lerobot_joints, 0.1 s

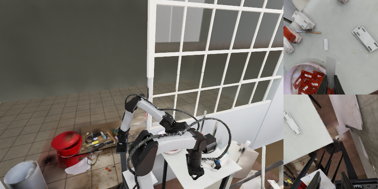R joints 18 81 71 -72 1 28, 263 -246 161, 14 -1 -99, -43 -90 -5, 36. L joints -29 109 81 -33 -23 1, 370 -31 117, 60 -5 -80, -53 -77 -35, 12. Camera -136 -595 800, 31 86 -40, 94 -33 0
{"right_j1.pos": 18.2, "right_j2.pos": 80.8, "right_j3.pos": 70.8, "right_j4.pos": -72.0, "right_j5.pos": 0.6, "right_j6.pos": 27.8, "right_grip.pos": 38, "left_j1.pos": -29.5, "left_j2.pos": 108.6, "left_j3.pos": 81.4, "left_j4.pos": -33.3, "left_j5.pos": -23.3, "left_j6.pos": 1.2, "left_grip.pos": 13}

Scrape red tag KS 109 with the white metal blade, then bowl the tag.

{"right_j1.pos": 18.0, "right_j2.pos": 80.0, "right_j3.pos": 69.5, "right_j4.pos": -71.7, "right_j5.pos": 0.2, "right_j6.pos": 26.2, "right_grip.pos": 37, "left_j1.pos": -24.3, "left_j2.pos": 126.7, "left_j3.pos": 105.4, "left_j4.pos": -44.3, "left_j5.pos": -9.2, "left_j6.pos": -11.5, "left_grip.pos": 6}
